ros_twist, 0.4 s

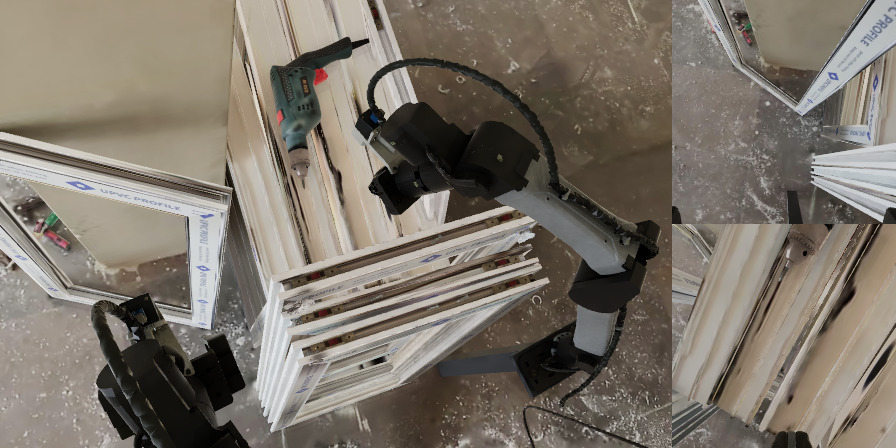R 399 -28 807, 27 21 -94, 29 -95 -13, 5. L 276 350 921, 50 -1 -86, 0 -100 1, 93. Camera 225 317 1612, 17 -30 -94, -43 -88 21

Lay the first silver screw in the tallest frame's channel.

right_twist: {linear: {x: -0.043, y: 0.008, z: 0.116}, angular: {x: 0.06, y: -0.29, z: 0.42}}
right_gripper: {position: 0.002}
left_twist: {linear: {x: 0.000, y: 0.000, z: 0.000}, angular: {x: 0.00, y: 0.00, z: 0.00}}
left_gripper: {position: 0.093}
